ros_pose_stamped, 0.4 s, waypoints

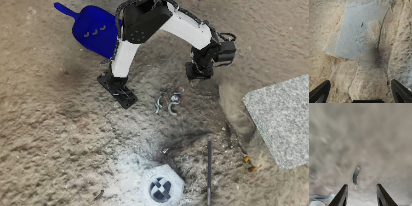R -273 -197 23, 0 1 -100, -77 64 0, 43. L 279 439 309, 46 -2 -89, -2 -100 1, 94. Camera 151 -13 772, -27 -28 -92, -72 69 0
right_pose: {position: {x: -0.2731, y: -0.1975, z: 0.0235}, orientation: {x: -0.427, y: 0.904, z: 0.002, w: 0.002}}
right_gripper: {position: 0.0429}
left_pose: {position: {x: 0.2795, y: 0.4387, z: 0.3086}, orientation: {x: 0.972, y: -0.009, z: 0.235, w: 0.008}}
left_gripper: {position: 0.0940}

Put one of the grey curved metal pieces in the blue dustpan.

right_pose: {position: {x: -0.2669, y: -0.2025, z: 0.0086}, orientation: {x: -0.430, y: 0.903, z: -0.007, w: 0.007}}
right_gripper: {position: 0.0434}
